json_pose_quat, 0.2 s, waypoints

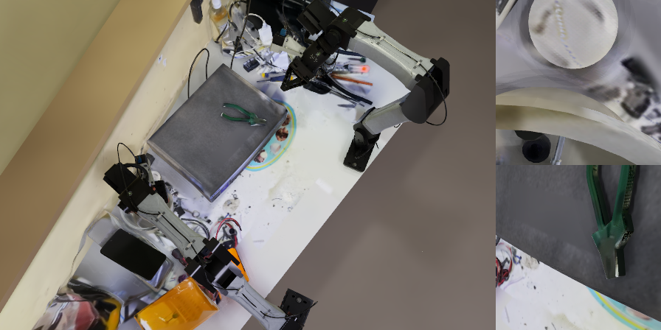R 277 -276 239, 41 60 -68, 5 -76 -65, 42. L 507 133 74, 15 -22 -96, -78 -63 2, 9. Camera 142 246 1198, 13 -27 -96, -90 -43 -1
{"right": {"position": [0.277, -0.276, 0.239], "rotation": [0.341, -0.916, 0.050, -0.204], "gripper": 0.042}, "left": {"position": [0.507, 0.133, 0.074], "rotation": [0.067, 0.894, -0.426, 0.117], "gripper": 0.009}}

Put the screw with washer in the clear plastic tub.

{"right": {"position": [0.276, -0.276, 0.239]}, "left": {"position": [0.526, 0.139, 0.064], "rotation": [0.067, 0.901, -0.406, 0.136], "gripper": 0.003}}
